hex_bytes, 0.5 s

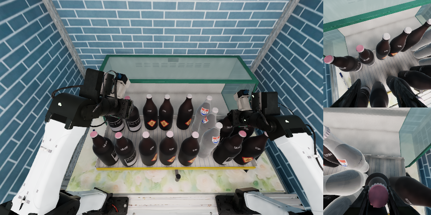R 336 501 381, -6 72 69, 100 -1 10, 32. L -140 415 360, 23 72 66, 94 0 -33, 60. Camera 798, 1 76 65, 100 -1 0

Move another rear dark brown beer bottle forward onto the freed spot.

A7D7D55E4800AA180D58E80080080080080080059F
